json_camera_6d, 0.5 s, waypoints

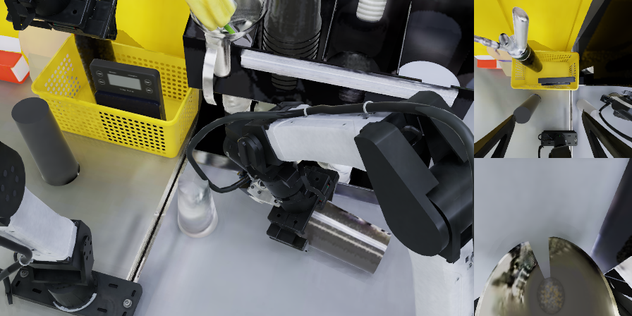R 131 106 836, 41 50 76, 46 -83 30, 92. L -222 -184 703, 11 19 98, 97 20 -15, 92. Camera 770, 0 -59 -81
{"right": {"position": [0.131, 0.106, 0.836], "rotation": [-0.784, -0.229, 0.577, 0.464, -0.833, 0.299], "gripper": 0.092}, "left": {"position": [-0.222, -0.184, 0.703], "rotation": [0.228, -0.961, 0.157, 0.967, 0.205, -0.152], "gripper": 0.092}}

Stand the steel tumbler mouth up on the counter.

{"right": {"position": [0.131, 0.108, 0.836], "rotation": [-0.787, -0.236, 0.570, 0.464, -0.835, 0.295], "gripper": 0.063}, "left": {"position": [-0.222, -0.184, 0.703], "rotation": [0.228, -0.961, 0.156, 0.967, 0.205, -0.152], "gripper": 0.092}}
